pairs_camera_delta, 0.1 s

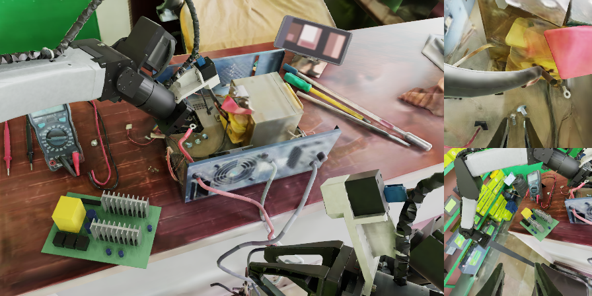R 46 115 342, -86 -20 47, 50 -16 85, 34. L -53 -46 689, 57 34 75, 47 61 -64, 19. Camera 573, 12 -59 -80

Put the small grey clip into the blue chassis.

R: position x=+0 y=+0 z=+0 rotation rx=+0.0 ry=+0.0 rz=+0.1 grip=+1 | L: position x=-1 y=-2 z=-1 rotation rx=-0.3 ry=-0.2 rz=+0.1 grip=-1
